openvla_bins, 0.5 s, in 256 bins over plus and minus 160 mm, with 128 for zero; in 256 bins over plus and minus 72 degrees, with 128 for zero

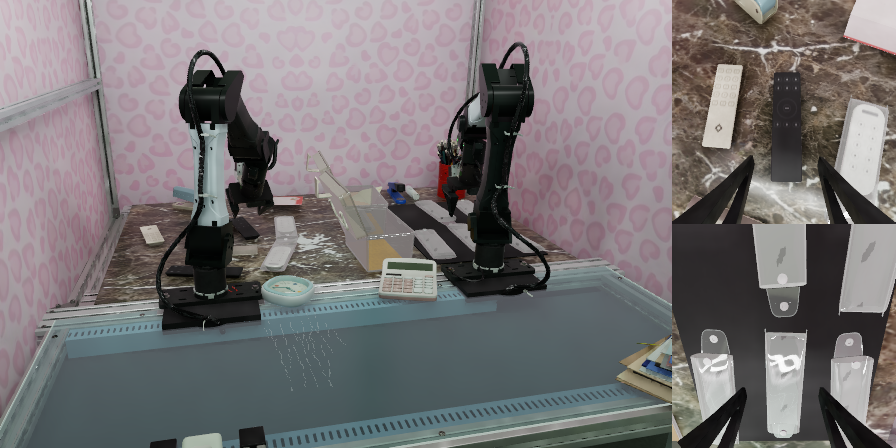R 340 -33 1481, -4 89 46, 98 -6 19, 74. L -236 -31 1488, -24 61 76, 91 -13 40, 65. Camera 520, 0 -95 -32

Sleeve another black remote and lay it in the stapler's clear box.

128 157 130 124 129 128 206 125 157 138 125 127 128 185
